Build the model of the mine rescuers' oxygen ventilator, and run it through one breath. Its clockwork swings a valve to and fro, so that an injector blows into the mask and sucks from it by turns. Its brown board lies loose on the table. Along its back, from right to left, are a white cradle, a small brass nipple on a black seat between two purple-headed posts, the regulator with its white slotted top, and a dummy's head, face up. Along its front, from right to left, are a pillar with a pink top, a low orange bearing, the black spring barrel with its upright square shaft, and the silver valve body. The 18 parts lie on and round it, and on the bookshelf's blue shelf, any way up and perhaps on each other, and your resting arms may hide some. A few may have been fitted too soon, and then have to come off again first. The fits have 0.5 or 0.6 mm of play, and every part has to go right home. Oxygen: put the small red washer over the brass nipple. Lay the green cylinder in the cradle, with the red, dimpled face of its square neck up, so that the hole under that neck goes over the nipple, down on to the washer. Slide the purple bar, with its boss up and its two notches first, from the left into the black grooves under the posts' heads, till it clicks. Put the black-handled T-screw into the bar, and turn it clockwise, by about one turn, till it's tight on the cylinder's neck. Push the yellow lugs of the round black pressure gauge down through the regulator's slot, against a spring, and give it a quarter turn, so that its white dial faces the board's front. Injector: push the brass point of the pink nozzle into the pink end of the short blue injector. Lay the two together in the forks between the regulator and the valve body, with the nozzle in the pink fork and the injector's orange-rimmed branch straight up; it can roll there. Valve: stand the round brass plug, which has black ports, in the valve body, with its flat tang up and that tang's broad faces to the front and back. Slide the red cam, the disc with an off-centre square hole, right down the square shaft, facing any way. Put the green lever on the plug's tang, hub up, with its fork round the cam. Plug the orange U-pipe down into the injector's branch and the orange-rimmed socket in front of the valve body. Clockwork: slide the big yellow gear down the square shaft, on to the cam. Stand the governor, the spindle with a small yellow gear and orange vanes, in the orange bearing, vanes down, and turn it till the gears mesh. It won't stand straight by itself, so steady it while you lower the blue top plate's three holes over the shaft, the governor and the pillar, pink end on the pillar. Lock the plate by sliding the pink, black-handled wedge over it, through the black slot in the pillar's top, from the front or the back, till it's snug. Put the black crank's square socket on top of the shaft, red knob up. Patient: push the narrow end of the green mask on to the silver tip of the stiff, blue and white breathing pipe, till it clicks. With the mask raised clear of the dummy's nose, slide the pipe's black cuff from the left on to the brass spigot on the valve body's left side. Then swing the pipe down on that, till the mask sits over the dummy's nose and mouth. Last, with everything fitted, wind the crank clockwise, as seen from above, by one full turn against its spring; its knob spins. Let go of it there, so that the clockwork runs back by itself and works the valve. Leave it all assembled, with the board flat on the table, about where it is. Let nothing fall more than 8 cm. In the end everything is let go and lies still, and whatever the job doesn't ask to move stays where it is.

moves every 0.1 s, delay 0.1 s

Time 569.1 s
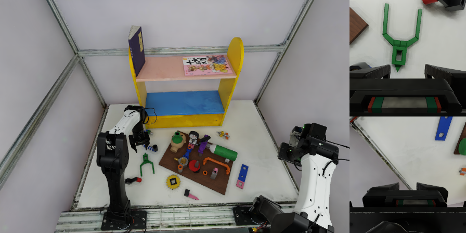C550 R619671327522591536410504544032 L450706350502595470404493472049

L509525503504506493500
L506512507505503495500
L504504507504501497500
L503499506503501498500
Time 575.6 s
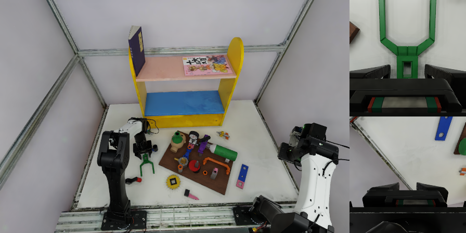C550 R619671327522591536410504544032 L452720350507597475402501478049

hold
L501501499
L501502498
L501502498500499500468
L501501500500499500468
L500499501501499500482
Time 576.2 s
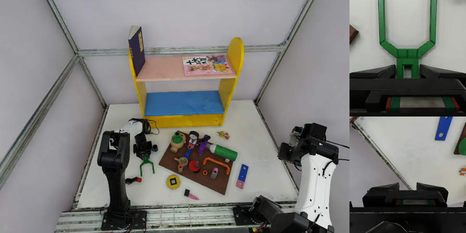C550 R619671327522591536410504544032 L453721349506596475402501478028

L500499502501499500489
L500499502501499500489
L500499502501499500489
L500499501
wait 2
L500499501500500500490
hold
L500499500
L499493500
L500487500
L499474500
L500461500
L500465501
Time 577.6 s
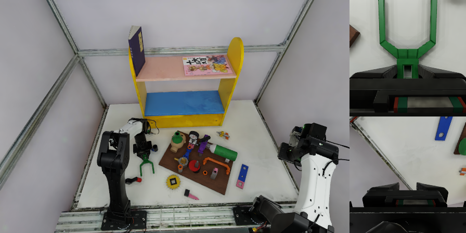C550 R619671327522591536410504544032 L453717349506597475402501478028

L499475499
L498488494497500501490
L498494494496500501490
L499495497
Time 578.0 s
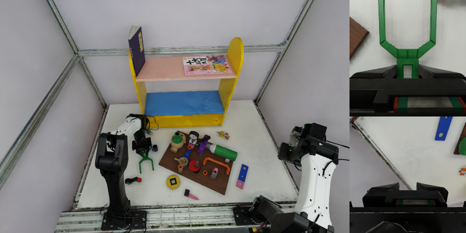C550 R619671327522591536410504544032 L453712349507597476402501478028

L499495499
L500495500
L500495500
L500496500
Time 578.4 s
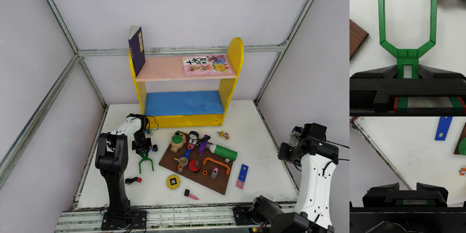C550 R619671327522591536410504544032 L453712349506597475402501478028

L500496500
L500496500
L500496500
L500496500
L500496500
L500497500
hold
L499501498
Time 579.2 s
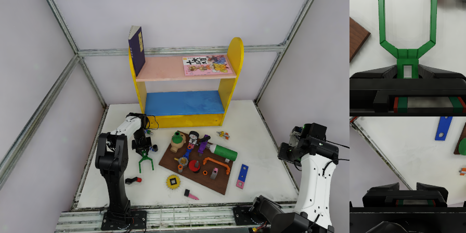C550 R619671327522591536410504544032 L453710349506597475402501478028

L500502499
L500502500
L500503500
L500503500
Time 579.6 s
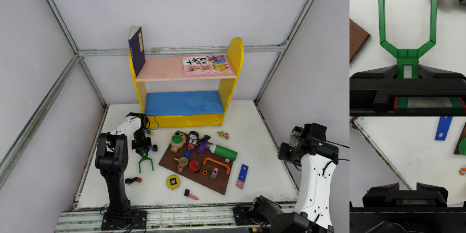C550 R619671327522591536410504544032 L453710349506596474402501478028

L500503500
L500503500
L500503500
L500503500
L504492499500497500490
L509480499501493501490
L525467496503482501490
L539456493505472502490
L553453488506463501490
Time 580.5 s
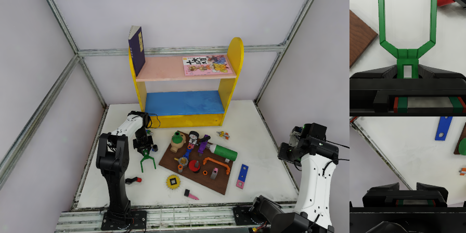C550 R619671327522591536410504544032 L459705349506597476405498468028

L559453487506457499490
L561460487503453497490
L561467488501451496490
L563473489498453495490
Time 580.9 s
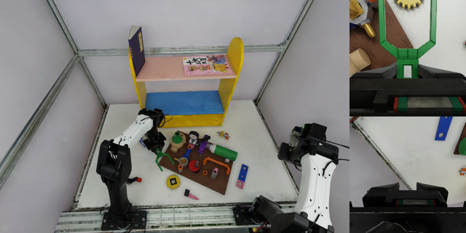C550 R619671327522591536410504544032 L479693344513598485424500435028

L565475489497455493490
L567483491498464493490
L567491493498472493490
L552511497498483494490
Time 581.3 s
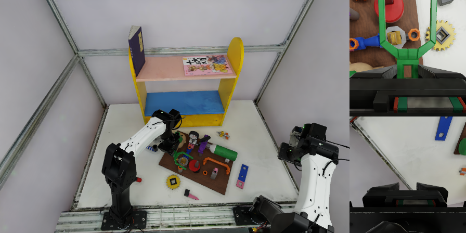C550 R619671327522591536410504544032 L500688339521597489449501414028

L536530502498490496490
L518534505499494498490
L508531507500496499490
L506518508502498498490
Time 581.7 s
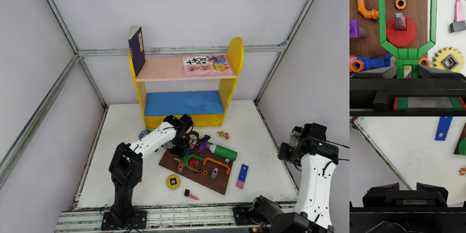C550 R619671327522591536410504544032 L508696337523597487455499411028

L505510507502499498490
L503506506
L502506504
L501506503
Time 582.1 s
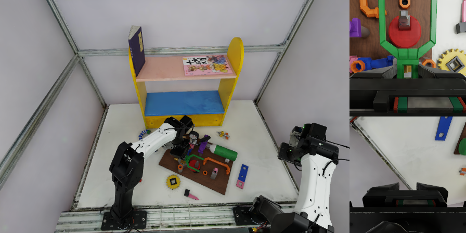C550 R619671327522591536410504544032 L508697338524596489455501410028

L501506503
L501506503
L501506503
L502506503
L501506502
L501505501
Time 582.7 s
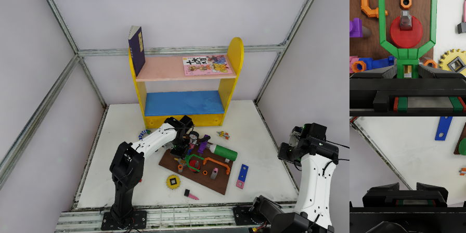C550 R619671327522591536410504544032 L509697339524596489455501410028

L500504500
L500503500
L500503500
L500503499
L500503500
L499503500
L499503500
L500503499
L500503499
L500502500
L499502500
L499502500
L500502499
L500502499
L499505500
L499508500500499499490
L499511500
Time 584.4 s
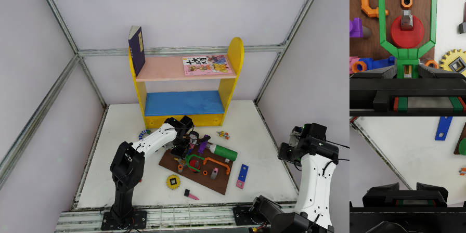C550 R619671327522591536410504544032 L509698339524596489456501410028

L499511500
L501505502
L502501503
L501499502
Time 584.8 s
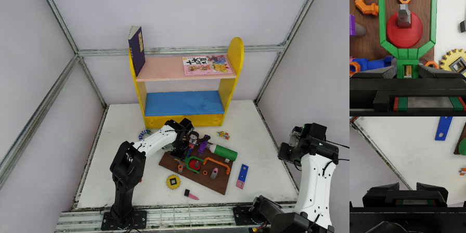C550 R619671327522591536410504544032 L509701339524596489456501410028

hold
hold
hold
hold
hold
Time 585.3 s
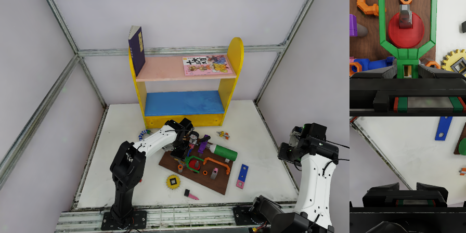C550 R619671327522591536410504544032 L509702339524596489456501410028

L500498501
L500498501
L500498501
L500498501
L499498501
L499498501
L499498501
L499498501
L499499502501499500490
L499500503501498501490
L499502503
L499504502
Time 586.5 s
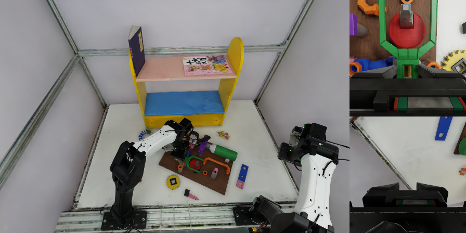C550 R619671327522591536410504544032 L509702339525596490457501410028

L499507502
L499510501
L500511502
L500511502
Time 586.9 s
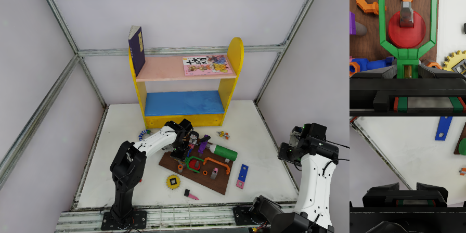C550 R619671327522591536410504544032 L509704339525596490457502410028

L500512501
L500513501
L500511501
L500512501
